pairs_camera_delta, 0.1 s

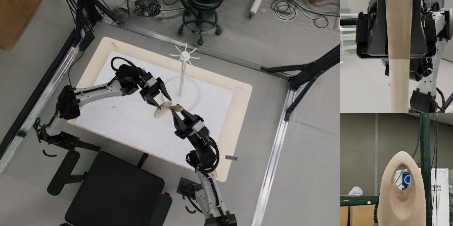R 23 -12 687, -55 -75 -37, 74 -64 21, 23. L -22 -41 784, 64 69 -35, -77 62 -18, 49. Camera 1093, 1 -26 -96

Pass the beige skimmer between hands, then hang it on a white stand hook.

R: position x=+28 y=-8 z=+27 rotation rx=-6.4 ry=+5.0 rz=+10.6 grip=-23 | L: position x=-22 y=-25 z=+8 rotation rx=-0.2 ry=-0.8 rz=+0.3 grip=+1
